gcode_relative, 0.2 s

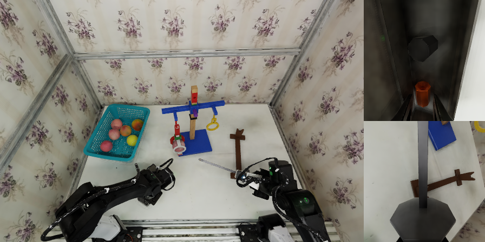R 178 -253 172, 59 24 -77, 79 -36 50, 20. L 170 198 26, 20 27 -94, -53 -78 -34, 27. Camera -113 27 923, 63 0 -78, -2 -100 -1

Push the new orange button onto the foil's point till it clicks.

T1 G91 G1 X0.0 Y0.0 Z0.0 A0.0 B0.0 C0.0 S8.6
T2 G91 G1 X0.6 Y-0.1 Z-0.3 A-0.1 B-0.1 C0.0 S26.0
